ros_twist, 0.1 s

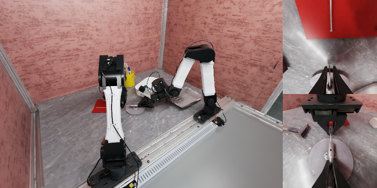R 291 1 32, 49 70 -52, 81 -58 -1, 11. L 358 94 24, -2 0 -100, 82 -58 -1, 17. Camera -270 375 561, 69 -47 -55, -57 -82 0

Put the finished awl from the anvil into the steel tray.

right_twist: {linear: {x: -0.004, y: -0.010, z: -0.045}, angular: {x: -0.09, y: 0.05, z: -0.02}}
right_gripper: {position: 0.000}
left_twist: {linear: {x: -0.002, y: 0.044, z: 0.040}, angular: {x: 0.04, y: 0.13, z: -0.02}}
left_gripper: {position: 0.017}
